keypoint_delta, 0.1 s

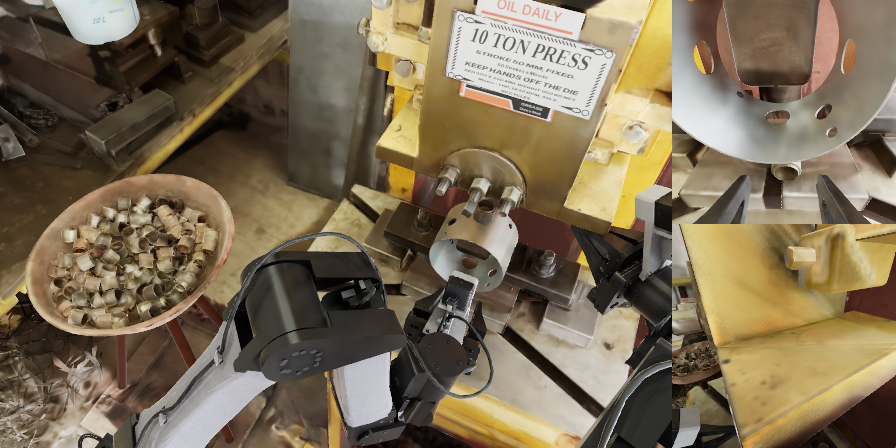R 290 523 447, -52 0 85, 85 2 52, 0. L 174 703 462, 44 13 89, 89 1 -45, 51. Camera 757, 0 76 66, 100 0 0

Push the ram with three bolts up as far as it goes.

R503509503497500499497501499 L501499499497497501506497498
